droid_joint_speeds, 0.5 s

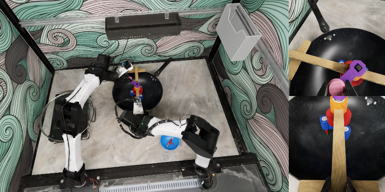R joints 59 102 61 -16 42 46, 309 -15 111, 79 -1 -61, -1 -100 0, 18. L joints -19 126 112 -39 40 42, 484 23 176, 22 -76 -61, -96 -27 -2, 22. Camera -116 -31 968, 52 -2 -86, -9 -100 -3

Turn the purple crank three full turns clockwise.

[0.00, 0.00, -0.02, 0.04, 0.01, 0.00, 1.00, -0.09, 0.27, 0.43, -0.11, -0.05, -0.09, 1.00]
